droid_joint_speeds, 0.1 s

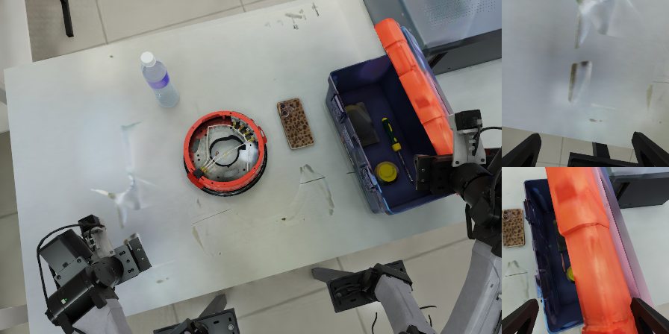R joints -36 64 84 -71 -9 -25, 237 -363 301, 59 -23 -78, -19 -97 14, 92. L joints 26 70 65 -70 5 14, 219 326 162, 24 4 -97, 20 -98 1, 89. Camera 153 49 949, 24 -7 -97, -26 -97 0

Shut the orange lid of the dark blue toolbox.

[0.54, -0.19, -0.32, 0.01, 0.23, 0.38, 0.00, 0.00, 0.00, 0.00, 0.00, 0.00, 0.00, 0.02]
